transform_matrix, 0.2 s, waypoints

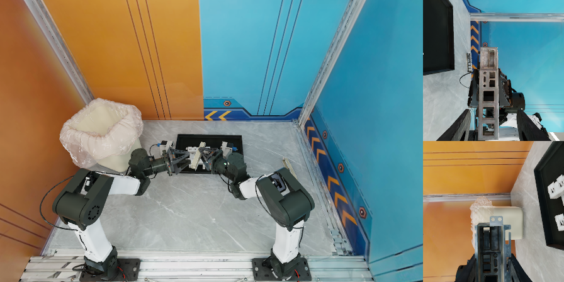R 403 -17 168, 64 76 -3, -3 -2 -100, 35. L 367 42 179, 32 -95 -1, 1 -1 100, 53. Camera -122 -57 871, 64 0 -77, 0 -100 0
right matrix: 0.764 -0.035 0.645 0.403 -0.645 -0.016 0.764 -0.017 -0.016 -0.999 -0.034 0.168; gripper: 0.035
left matrix: 0.948 0.009 0.317 0.367 0.317 -0.006 -0.948 0.042 -0.007 1.000 -0.008 0.179; gripper: 0.053

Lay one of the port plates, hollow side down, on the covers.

right matrix: 0.764 -0.033 0.645 0.403 -0.645 -0.016 0.764 -0.017 -0.015 -0.999 -0.034 0.168; gripper: 0.029
left matrix: 0.944 0.012 0.330 0.373 0.330 -0.009 -0.944 0.030 -0.009 1.000 -0.012 0.171; gripper: 0.054
